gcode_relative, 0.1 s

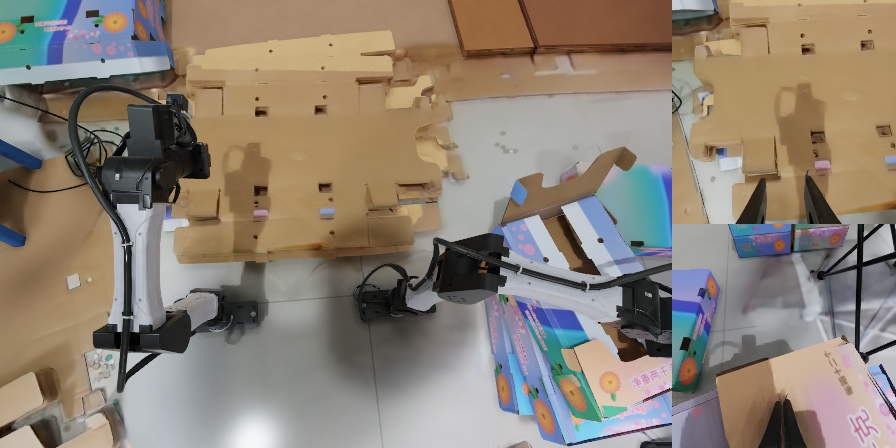R -140 -688 307, -12 -79 -60, -99 15 0, 0. L 279 201 344, 63 -7 -78, -10 -99 0, 25. Camera -151 -29 1017, 36 -6 -93, -8 -100 3

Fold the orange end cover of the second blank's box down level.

T1 G91 G1 X0.2 Y-0.1 Z-1.0
T2 G91 G1 X0.0 Y0.0 Z0.0 A0.0 B0.0 C0.0 S25.6
